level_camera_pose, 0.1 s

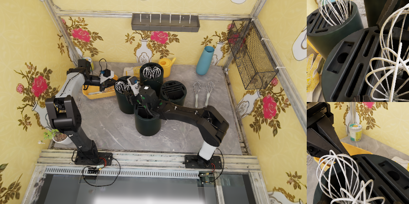R -124 704 527, -66 24 71, 73 1 68, 65. L -205 716 578, 89 41 21, 11 25 -96, 2. Camera 941, 1 85 53, 100 -1 0
R469676382434524571573501568065 L449679394589541521511525404002

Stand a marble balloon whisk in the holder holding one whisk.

R473672378434527570573501568066 L446673393586546520512521403002
